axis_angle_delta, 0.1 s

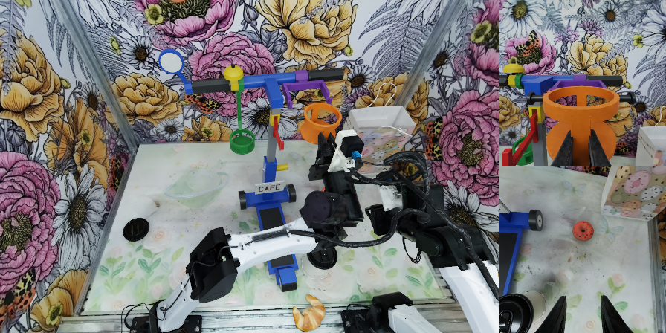R 232 -282 252, 69 4 -72, 15 -98 9, 34. L 309 -115 454, 95 10 28, 11 -99 1, 16. Camera -109 72 860, 64 -2 -77, -3 -100 0

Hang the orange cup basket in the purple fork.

right position: -0.2 0.1 -0.8; rotation: 0.49 0.85 0.21 5.2; gripper: 3.4
left position: 0.4 0.3 0.7; rotation: 0.90 -0.25 0.36 1.2; gripper: 0.0
